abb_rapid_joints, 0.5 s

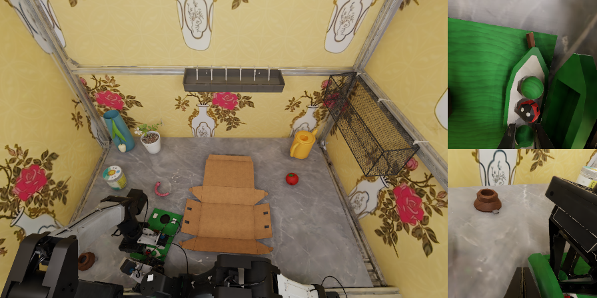R joints 85 134 73 43 25 -2, 123 274 45, 50 82 -30, 87 -47 17, 0. L joints -9 85 45 -60 6 91, 174 263 30, -20 -7 -98, -97 15 19, 16. Camera -68 -16 845, 66 -2 -75, -2 -100 1
T_ROB_R: MoveAbsJ [84.7,134.4,72.8,42.7,25.3,-1.7], vmax, fine, tool0;
T_ROB_R: g_MoveTo 0.0;
T_ROB_L: MoveAbsJ [-8.6,85.0,44.5,-60.1,5.7,90.7], vmax, fine, tool0;
T_ROB_L: g_MoveTo 15.6;

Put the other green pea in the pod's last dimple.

T_ROB_L: MoveAbsJ [-8.6,85.2,44.4,-59.6,5.7,90.8], vmax, fine, tool0;
T_ROB_L: g_MoveTo 30.6;
